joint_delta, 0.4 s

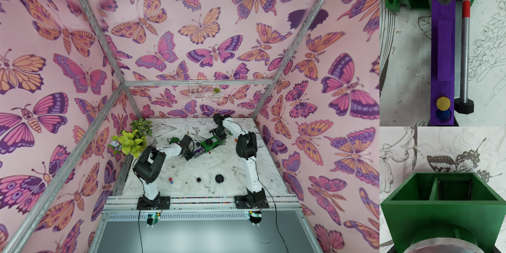R joints 18 138 124 -76 0 78, 449 -159 58, 0 0 -100, -87 -50 0, 72. L joints -32 103 59 -22 12 25, 313 65 36, 21 -38 -90, -86 -50 1, 12. Camera -114 77 889, 65 0 -76, -1 -100 0

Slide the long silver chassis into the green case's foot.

R500500500500501500460 L477547571496497481493
